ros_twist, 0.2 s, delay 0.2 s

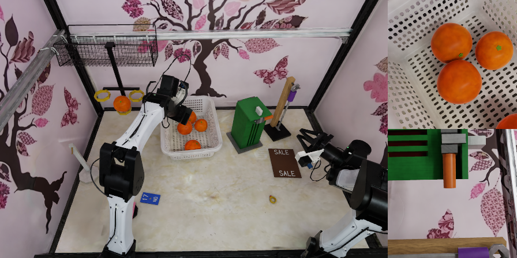R 395 -340 208, 77 63 1, -1 1 100, 34. L 522 136 211, 60 -20 -78, -47 -87 -14, 90. Camera -139 77 873, 65 -1 -76, -2 -100 -1

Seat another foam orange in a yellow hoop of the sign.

right_twist: {linear: {x: 0.000, y: 0.000, z: 0.000}, angular: {x: 0.00, y: 0.00, z: 0.00}}
right_gripper: {position: 0.034}
left_twist: {linear: {x: 0.001, y: -0.003, z: -0.003}, angular: {x: 0.01, y: 0.01, z: -0.01}}
left_gripper: {position: 0.089}
